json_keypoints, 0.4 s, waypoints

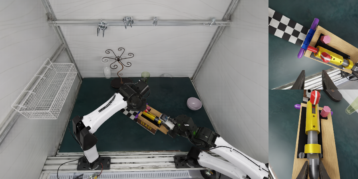R 180 -142 179, 59 45 -67, 76 -59 27, 18. L 257 14 238, 25 -27 -93, -20 -95 22, 29. Camera -135 66 887, 64 -2 -76, -2 -100 1
{"right": {"points": [109.4, -195.7, 259.6, 165.3, -130.7, 173.6, 194.2, -153.1, 183.9]}, "left": {"points": [227.7, 46.3, 350.1, 252.5, -9.3, 243.9, 262.2, 37.6, 232.9]}}

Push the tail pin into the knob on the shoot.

{"right": {"points": [109.4, -195.8, 259.6, 166.9, -131.9, 174.1, 192.7, -151.9, 183.3]}, "left": {"points": [252.8, 50.8, 337.7, 278.9, -9.3, 234.1, 258.9, 32.9, 216.6]}}
